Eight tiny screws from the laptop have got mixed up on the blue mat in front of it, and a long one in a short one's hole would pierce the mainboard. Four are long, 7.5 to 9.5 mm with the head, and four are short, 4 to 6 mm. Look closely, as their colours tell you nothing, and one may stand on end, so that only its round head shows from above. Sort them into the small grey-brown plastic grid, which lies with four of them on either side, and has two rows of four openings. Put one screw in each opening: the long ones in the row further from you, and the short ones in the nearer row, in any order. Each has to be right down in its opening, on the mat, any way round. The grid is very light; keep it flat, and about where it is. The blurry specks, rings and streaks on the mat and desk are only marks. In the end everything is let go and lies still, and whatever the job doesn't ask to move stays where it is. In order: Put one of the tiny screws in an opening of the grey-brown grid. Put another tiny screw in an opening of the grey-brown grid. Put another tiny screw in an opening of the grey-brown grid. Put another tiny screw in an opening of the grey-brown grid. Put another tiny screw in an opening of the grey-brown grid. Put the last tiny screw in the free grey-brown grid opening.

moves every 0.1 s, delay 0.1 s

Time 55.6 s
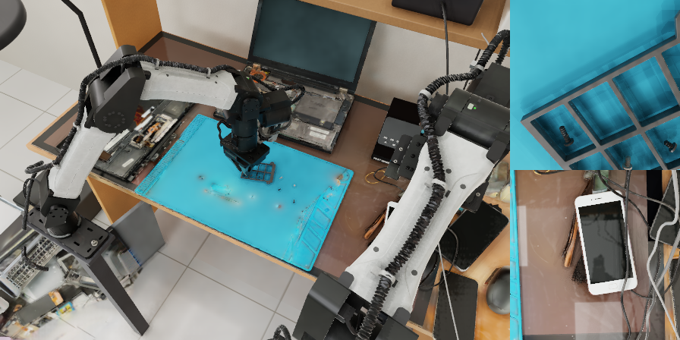C552 R569633346518591537588502452083 L495698400499600498575500434017

R473550562490504504483 L501464503502500496500
R467552564490505504488 L500455504503500495500
R459552563489506504482 L488451513504499494500
R453550561489506504488 L475451521505498495500
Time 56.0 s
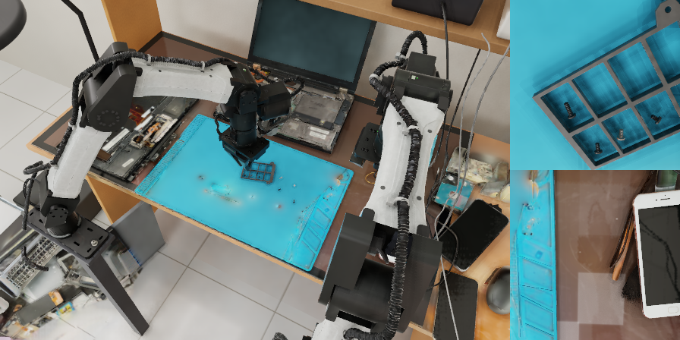C552 R557651365510597524590502456061 L495691400502600500575498434017

R449543557490506503482 L454450532507497496500
R446540551491506503488 L437453540508497498500
R449535539491506503484 L424452540510497499500
R451533530489506504490 L421449537511498498500
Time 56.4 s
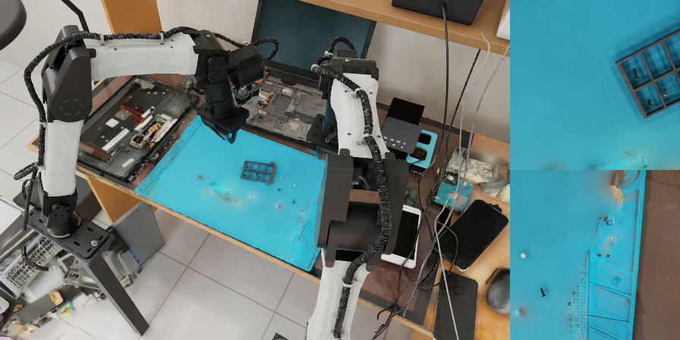C552 R538666385505599513591501457039 L483675409510599506579495439017

R460527519489505504488 L421448529512499498500
R465524509488505504493 L422449523512499498500
R476517498488504504494 L429456515512500499500
R483512493489503503500 L435462509510500500500
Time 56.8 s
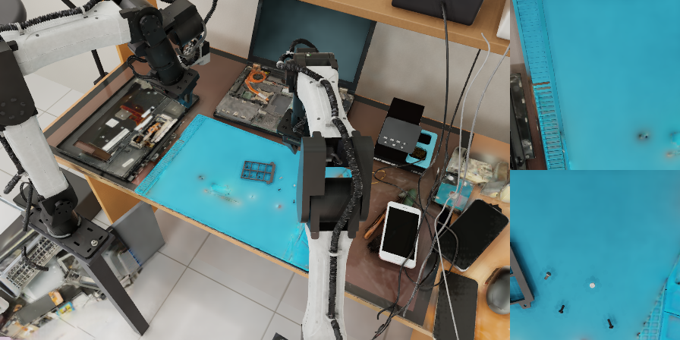C552 R526675395503600508590501456024 L459656419517597519583496444017

R490508490491503502500 L448471504509501501500
R494506488492503502500 L458478502507501501500
R494507488492502501500 L471488500505501502500
R495506490493501501500 L481494501503501502500
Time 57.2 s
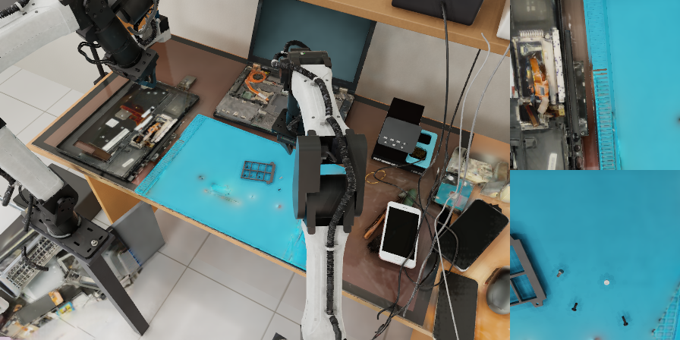C552 R524675396501600505589501455022 L443645421520594529585498447017

R495506490493501501500 L490499501502502502500
R495507491494501501500 L493502502501501503500
R495507492494501501500 L495502502
R497505494496501501500 L495501503
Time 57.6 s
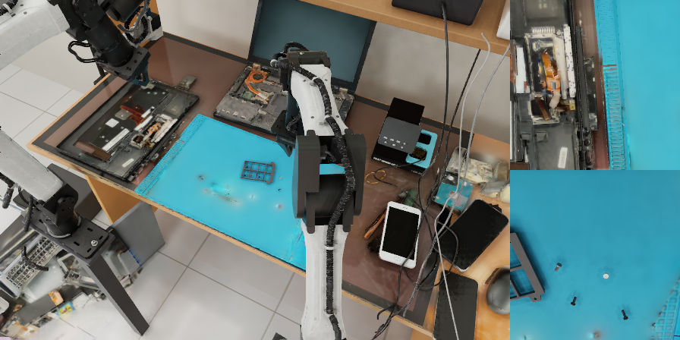C552 R523676394501600502589500454022 L441644420520593530584499446017

R498502496 L496501503
L496501503
L496501503
L497501502
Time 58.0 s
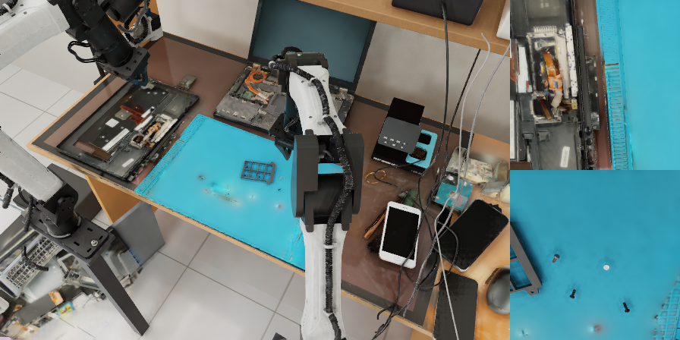C552 R522677393500600499588499453022 L440644421519594530584500446017

L498500502
hold
hold
hold
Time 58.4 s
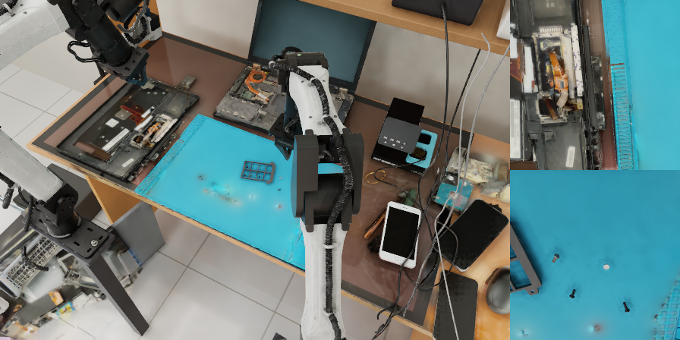C552 R522677393500600499588499453022 L439644421518594531584502446017

hold
R502505500501488500500
R503510499501477500500
R505521499502458499500
R507525502504444500500
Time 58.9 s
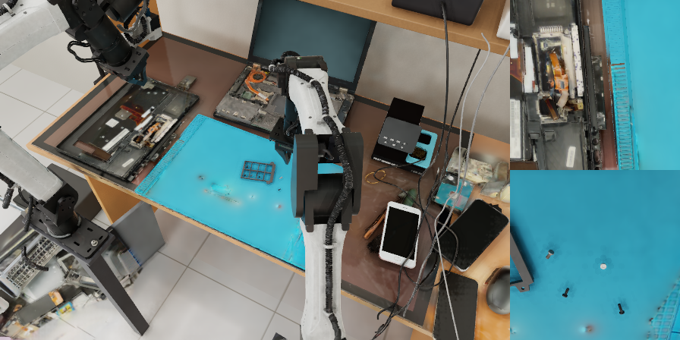C552 R522681391500600495593498463022 L439644421518594531584502446017

R507521507507446501500
R506512512510453501500
R505502515511468501500
R506496514511481501500
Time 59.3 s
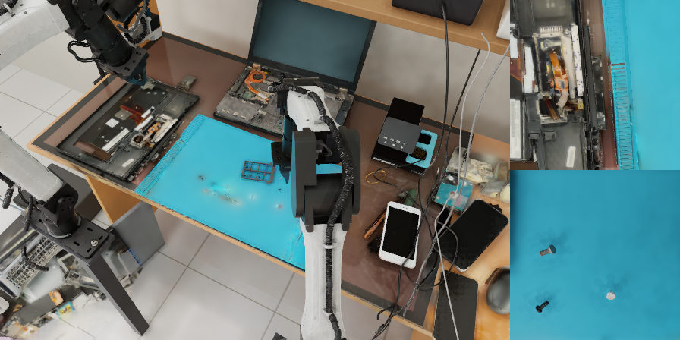C552 R523692388500600492600500509022 L439644421518594531584502446017

R506490513510489500500
R506488510508494500500
R506486509507496500500
R506486508507498500500
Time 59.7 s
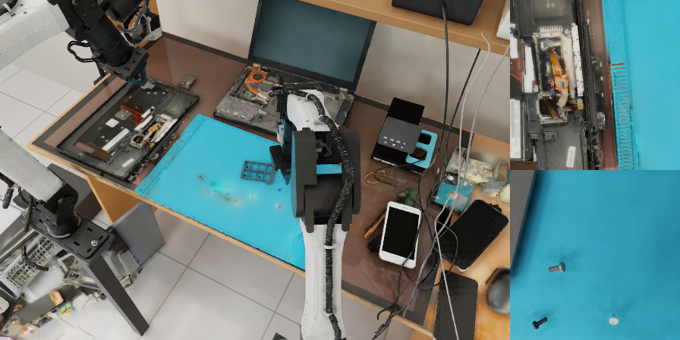C552 R522694390500600495598501520022 L439644421518594531584502446017

R506486508507498500500
R506486508507499500500
R505488506506499500500
R504493503504500500500
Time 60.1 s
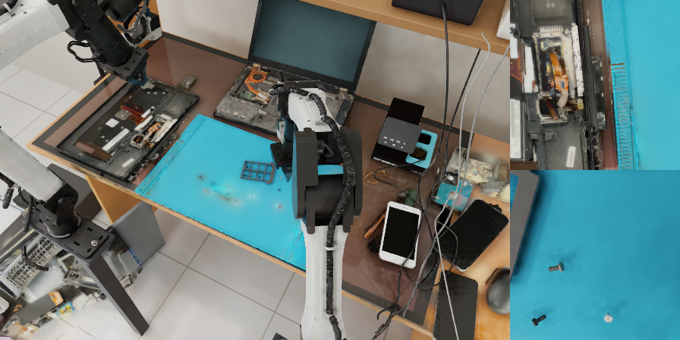C552 R523691391500600499598500521022 L439644421518594531584502446017

R502499501
R501503500
R500503500
R500503499
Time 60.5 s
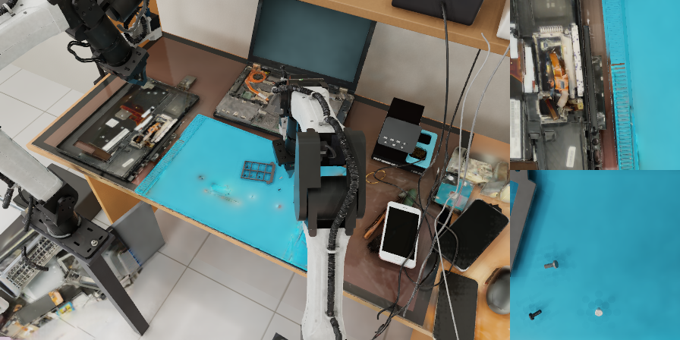C552 R524690392500600502598500522022 L439644421518594531584502446017

R500503499
R500502499
hold
hold
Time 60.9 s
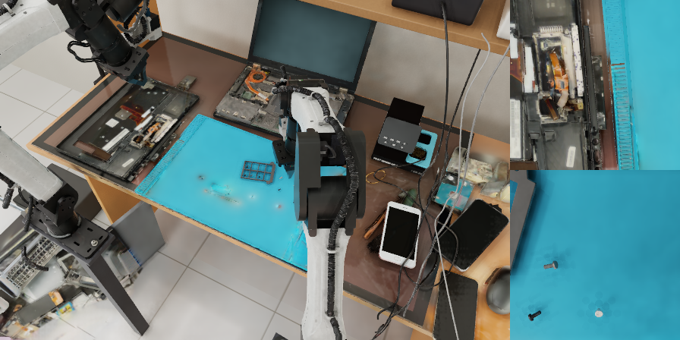C552 R524690392500600502598500522022 L439644421518594531584502446017

R501510500499500500500
R501519500498500500500
R501524499
R502527499
R502527500497500499500
R502526501497500499500
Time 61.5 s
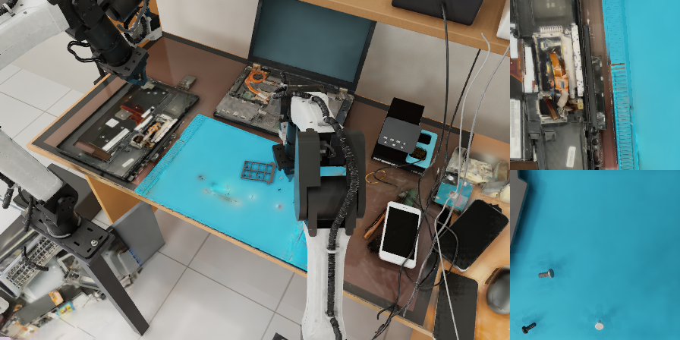C552 R524693391500600501598500522022 L439644421518594531584502446017

R501525501497500500500
R500525498496500500500
R500524497496500500500
R501522497496500500500
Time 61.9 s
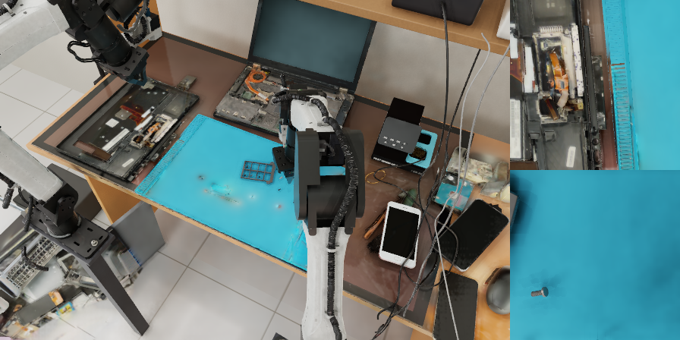C552 R524696392500600502598500521022 L439644421518594531584502446017

R501520497496500500500
R501519497496500500500
R501518497495500500500
R501518496495500499500
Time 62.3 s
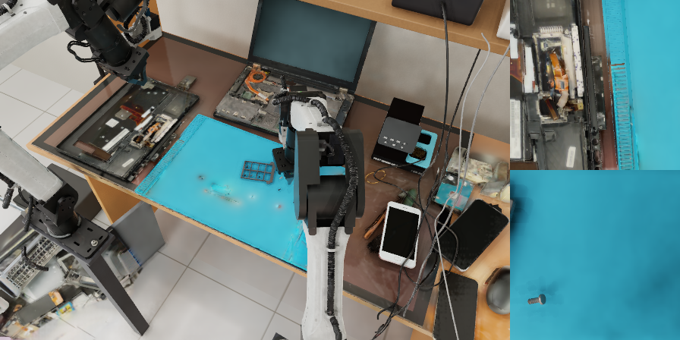C552 R524697392500600503598499521022 L439644421518593531584502446017

R501517496495500499500
R501516496496500500500
R500512497497500500500
R500507499
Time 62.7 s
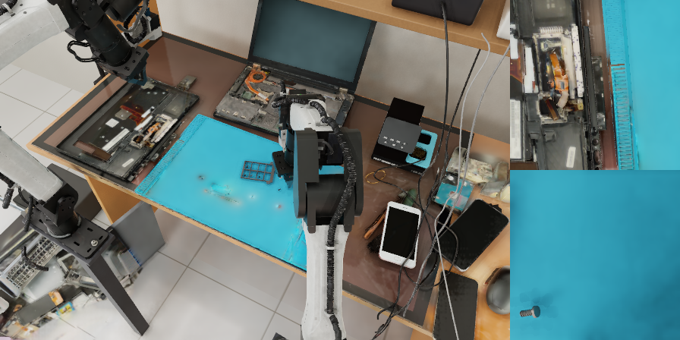C552 R524700392500600500598500521022 L439644421518593531584502446017

R500503499
R500503499
R500502499
R500501499
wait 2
R500501499499500500477
R500501499499500500477
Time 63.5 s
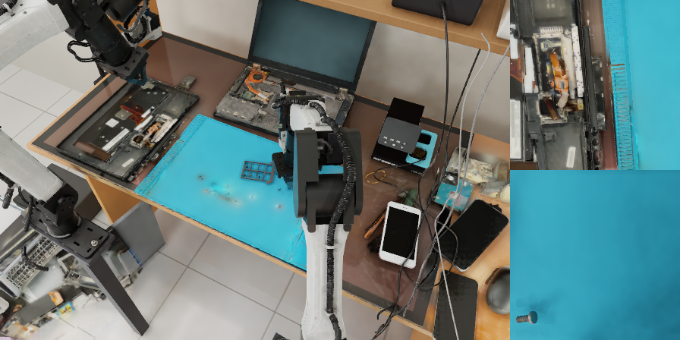C552 R524701391500600499598500521015 L439644421518593531584502446017

R500501499499500500493
hold
R500492500
R500483500
R498476500
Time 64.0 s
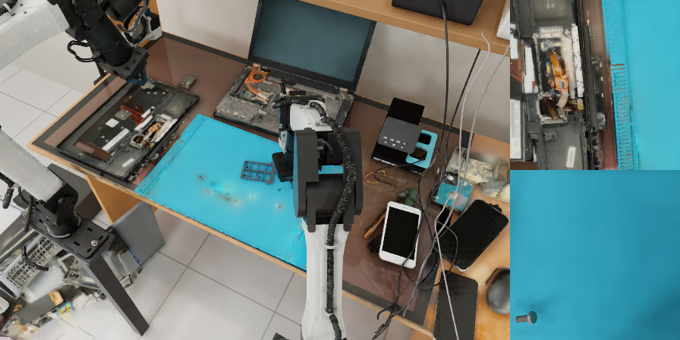C552 R524700392500600499598500521003 L439644421518593531584502446017

R497471501
R485475504
R472480508
R460488511
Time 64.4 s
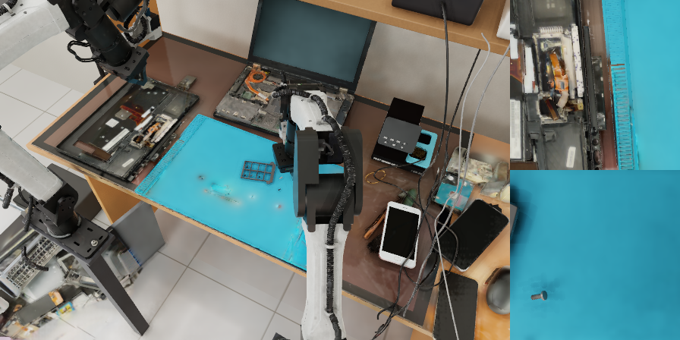C552 R524694394500600501598500521003 L439644421518593531584502446017

R450496509498500500498
R457501503497500500498
R468502500497502500498
R484504498498503500498
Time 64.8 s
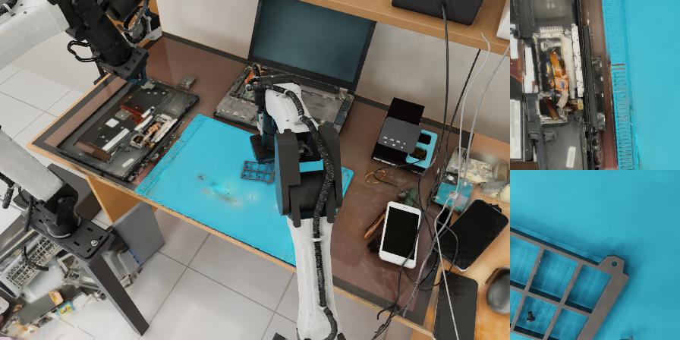C552 R510694399500600501597500525003 L439644421518593531584502446017

R492506497498504499498
R495507497499503499498
R496508497
R496507497
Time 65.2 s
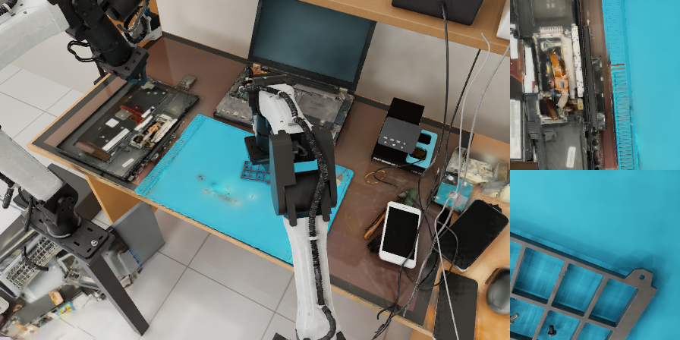C552 R508695399500600499597500523003 L439644421518593531584502446017

R496505498
R495504499
R495503500
R495502500
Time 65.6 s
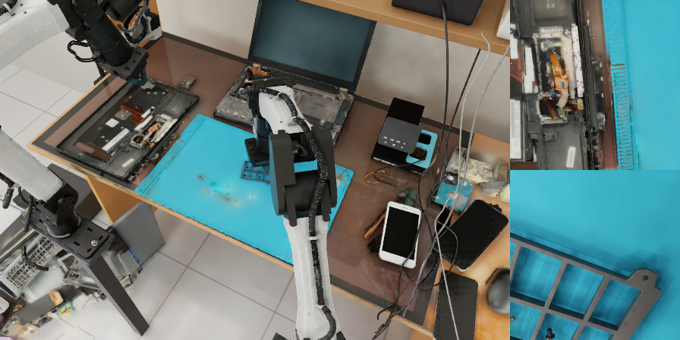C552 R509696399500600499597500523003 L439644421518593531584502446017

R495502500
R496502499
R496502499
R496501499
